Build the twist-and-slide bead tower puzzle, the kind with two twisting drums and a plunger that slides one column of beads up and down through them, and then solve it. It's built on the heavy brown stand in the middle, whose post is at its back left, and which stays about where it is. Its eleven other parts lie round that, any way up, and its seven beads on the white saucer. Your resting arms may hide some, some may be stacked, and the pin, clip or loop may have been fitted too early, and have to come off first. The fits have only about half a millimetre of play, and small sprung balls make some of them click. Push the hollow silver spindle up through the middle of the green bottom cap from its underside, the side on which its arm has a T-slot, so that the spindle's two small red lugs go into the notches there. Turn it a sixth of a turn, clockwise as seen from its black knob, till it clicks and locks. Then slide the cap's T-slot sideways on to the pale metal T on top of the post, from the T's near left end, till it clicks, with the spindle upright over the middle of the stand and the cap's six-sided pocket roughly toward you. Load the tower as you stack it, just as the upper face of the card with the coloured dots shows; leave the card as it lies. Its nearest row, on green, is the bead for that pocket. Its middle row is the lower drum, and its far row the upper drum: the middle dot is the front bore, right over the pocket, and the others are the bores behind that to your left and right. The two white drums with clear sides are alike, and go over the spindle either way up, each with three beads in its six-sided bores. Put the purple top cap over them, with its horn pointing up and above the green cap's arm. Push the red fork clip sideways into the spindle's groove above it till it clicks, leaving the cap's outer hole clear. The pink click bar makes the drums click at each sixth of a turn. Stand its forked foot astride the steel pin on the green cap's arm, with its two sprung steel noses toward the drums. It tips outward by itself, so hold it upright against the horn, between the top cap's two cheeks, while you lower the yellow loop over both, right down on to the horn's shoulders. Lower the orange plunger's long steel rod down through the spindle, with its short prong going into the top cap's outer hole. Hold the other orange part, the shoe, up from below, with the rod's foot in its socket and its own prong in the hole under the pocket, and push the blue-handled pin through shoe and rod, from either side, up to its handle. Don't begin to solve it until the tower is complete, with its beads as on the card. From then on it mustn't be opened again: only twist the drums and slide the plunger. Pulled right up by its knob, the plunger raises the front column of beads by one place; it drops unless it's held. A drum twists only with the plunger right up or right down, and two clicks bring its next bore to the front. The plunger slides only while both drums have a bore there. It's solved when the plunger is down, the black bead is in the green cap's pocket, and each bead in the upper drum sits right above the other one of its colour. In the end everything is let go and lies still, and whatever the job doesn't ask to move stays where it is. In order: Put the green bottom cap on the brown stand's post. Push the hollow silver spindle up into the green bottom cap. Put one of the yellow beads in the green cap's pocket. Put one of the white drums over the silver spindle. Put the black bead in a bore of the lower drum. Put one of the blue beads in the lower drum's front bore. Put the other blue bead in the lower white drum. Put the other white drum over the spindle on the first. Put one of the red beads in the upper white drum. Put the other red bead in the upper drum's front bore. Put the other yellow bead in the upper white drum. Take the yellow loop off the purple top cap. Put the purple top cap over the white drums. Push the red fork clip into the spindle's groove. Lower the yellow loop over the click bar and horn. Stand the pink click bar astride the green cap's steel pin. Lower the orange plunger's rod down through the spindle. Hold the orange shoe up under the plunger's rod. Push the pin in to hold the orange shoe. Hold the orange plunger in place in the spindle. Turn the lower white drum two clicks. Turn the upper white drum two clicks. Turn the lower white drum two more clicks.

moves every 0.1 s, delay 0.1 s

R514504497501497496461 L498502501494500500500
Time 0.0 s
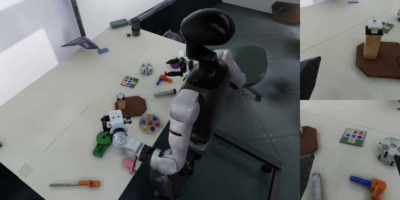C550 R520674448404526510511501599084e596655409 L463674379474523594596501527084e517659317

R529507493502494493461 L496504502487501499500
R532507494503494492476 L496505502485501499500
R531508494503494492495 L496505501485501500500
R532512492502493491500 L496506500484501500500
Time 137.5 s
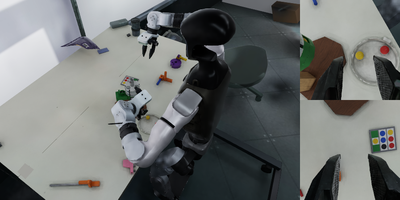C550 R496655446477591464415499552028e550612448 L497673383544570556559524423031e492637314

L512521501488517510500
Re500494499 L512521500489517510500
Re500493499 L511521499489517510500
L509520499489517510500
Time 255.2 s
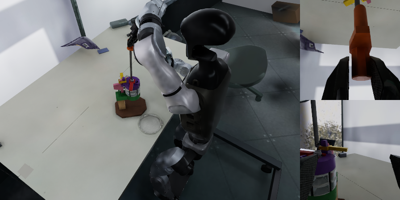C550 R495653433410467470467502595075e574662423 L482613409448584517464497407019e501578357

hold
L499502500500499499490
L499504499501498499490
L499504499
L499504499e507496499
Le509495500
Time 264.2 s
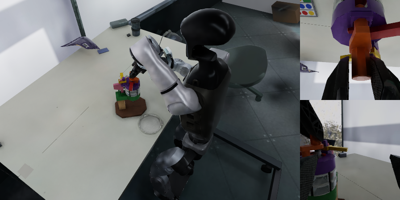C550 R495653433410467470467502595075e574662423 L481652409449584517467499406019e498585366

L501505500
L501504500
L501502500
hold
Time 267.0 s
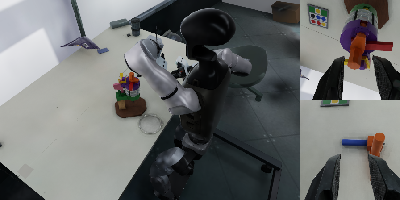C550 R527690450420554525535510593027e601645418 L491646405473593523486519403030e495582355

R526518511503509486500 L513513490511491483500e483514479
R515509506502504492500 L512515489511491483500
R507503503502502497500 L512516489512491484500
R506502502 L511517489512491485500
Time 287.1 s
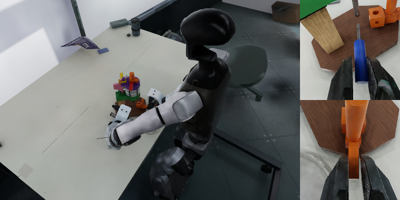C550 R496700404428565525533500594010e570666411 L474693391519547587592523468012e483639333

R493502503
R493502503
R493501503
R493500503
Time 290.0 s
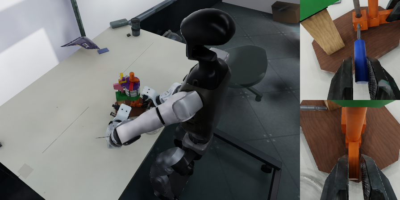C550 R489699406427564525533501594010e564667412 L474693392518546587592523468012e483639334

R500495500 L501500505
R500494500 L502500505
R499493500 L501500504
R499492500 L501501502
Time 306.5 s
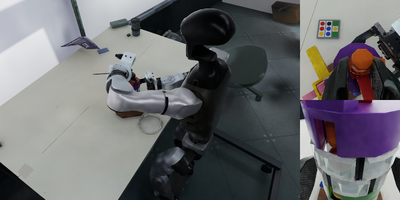C550 R478674410402509482482500598072e568660427 L482652412523571567594503465019e481602340

R500500500499487500490
R500500500499487500490
R501501500500487500490
R501500500500488500490
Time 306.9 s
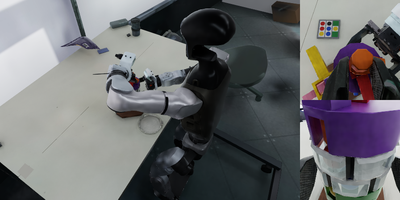C550 R478674410406508467467500595072e566659430 L482652412523571567594503465019e481602339

R501500500500488499490
R501500500500488499490
R501500500500487499490
R501500500500487500490
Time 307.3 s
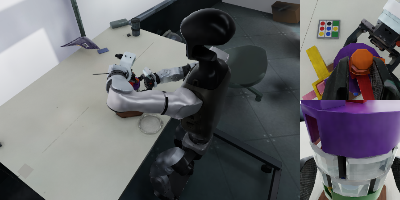C550 R478674409411509455454500589072e563657432 L482652412523571567594503465019e481602339

R501500500500487500490
R501500500499488500490
R501500500499488500490
R501500501500488499490
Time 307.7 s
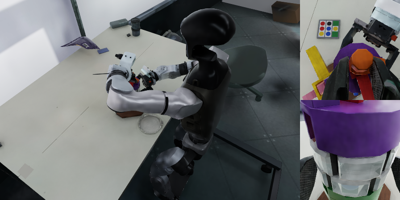C550 R478674409418509443443499582072e560656433 L482652412523571567594503465019e481602339

R501500501500488499490
R501500500500488499490
R501500501499492500490
R500500501499496500490
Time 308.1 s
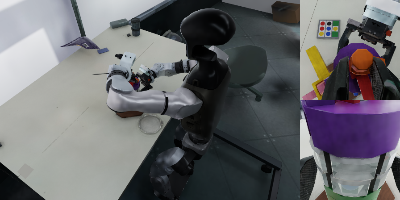C550 R479674409428510431431499572072e555655434 L482652412523571567594503465019e481602339

hold
hold
hold
hold
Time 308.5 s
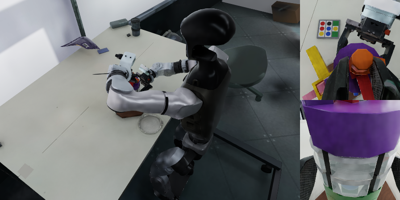C550 R479674409430509430429499571072e553655434 L482652412523571567594503465019e481602339

R500500501499500500514
R500500501499500500513
R500499502500501500509
R499498506
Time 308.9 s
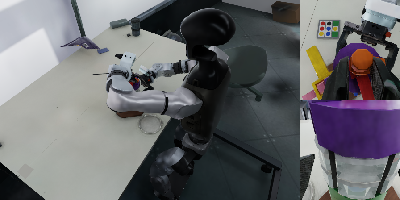C550 R479674407431509428428500569083e553655433 L482652412523571567594503465019e481602339

R498497504
R498498503
R499498503500506500500
R500498503500510500500
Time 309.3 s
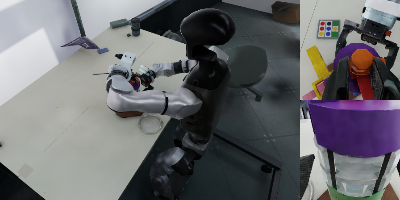C550 R479674408430509429429500571084e554655434 L482652412523571567594503465019e481602339

R501498500500512501500
R499498498500513501500
R499498498500514501500
R499498499500514501500
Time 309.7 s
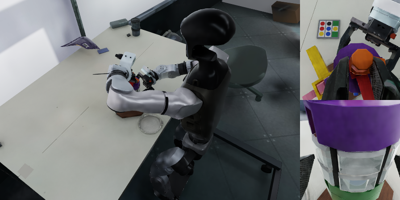C550 R479674409420509441441501581084e560656433 L482652412523571567594503465019e481602339

R499498499500514501500
R499498499501514501500
R500498499501513500500
R500498499501513500500
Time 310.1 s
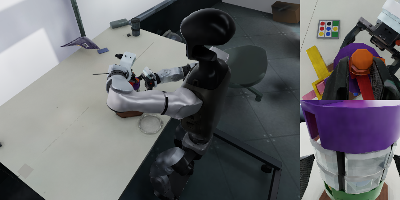C550 R479674409411508455455501589084e564657432 L482652412523571567594503465019e481602339

R500499499500513500500
R501500498500514500500
R501500497500513500500
R501499496501513501500
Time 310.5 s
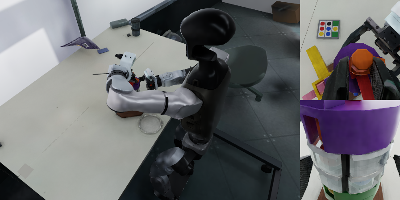C550 R479674410404509474474502596084e567659429 L482652412523571567594503465019e481602339

R501499496501513501500
R501500496501513500500
R501500496500513500500
R501500496500513500500
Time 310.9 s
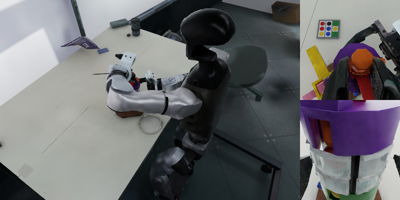C550 R478674411401509491491501600084e569661425 L482652412523571567594503465019e481602339

R502499496500513500500
R502499496500513500500
R502499495501508500500e502506484
R501499494e502504489
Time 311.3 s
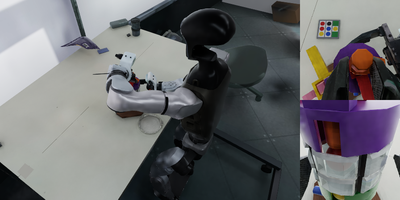C550 R479674411401509508508502600084e569664420 L482652412523571567594503465019e481602339

R501499496
R501498496
R501499495500499501481
R501499495500499501481
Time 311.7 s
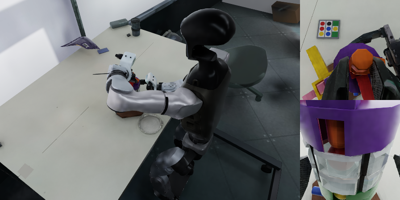C550 R479674411401509510510501600079e569664418 L482652412523571567594503465019e481602340

R501499496500499501489
R501499498500499501493
R501499498500499501493
R501499498499499501493
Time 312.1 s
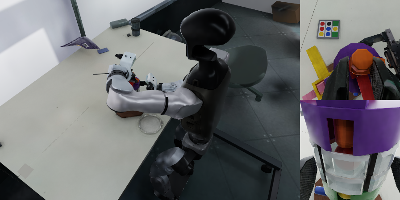C550 R479674410401509509509501600072e569665418 L482652412523571567594503465019e481602340

R501499498500495501490
R501499498500491500490
R501499498500488500490
R501499499499488500490
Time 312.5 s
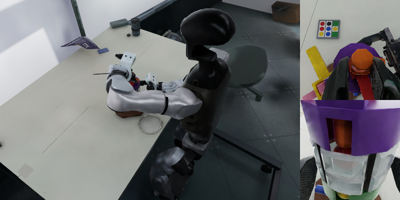C550 R479674410400509503503499600072e569664420 L482652412523571567594503465019e481602340

R501499499499488501490
R501499499499487501490
R501499499499487501490
R501499499499487500490
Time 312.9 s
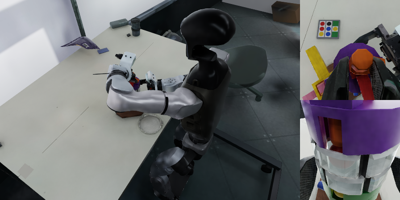C550 R479674410401509489489499599072e569662424 L482652412523571567594503465019e481602340

R501499499499487500490
R501499499499487500490
R501499499499487500490
R501499499499487500490
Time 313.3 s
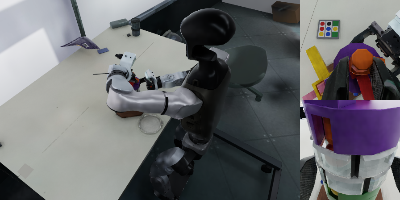C550 R479674410404509475475499597072e568660428 L482652412523571567594503465019e481602340

R501499499499487500490
R501499499499487500490
R501499499499486500490
R501499499500486500490
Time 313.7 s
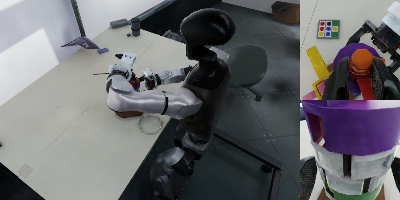C550 R479674410408509461461499592072e565658430 L482652412523571567594503465019e481602340

R501499500500487500490
R501499500500487500490
R501499499499487500490
R501499500499486500490
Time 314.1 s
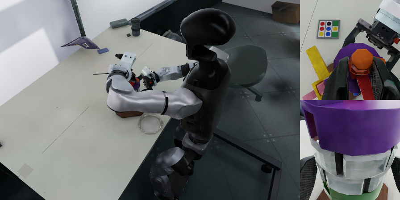C550 R479674409415510448448499585072e562657432 L482652412523571567594503465019e481602340

R501499500499487500490
R501499500500487500490
R501499500500487500490
R501499500500487500490
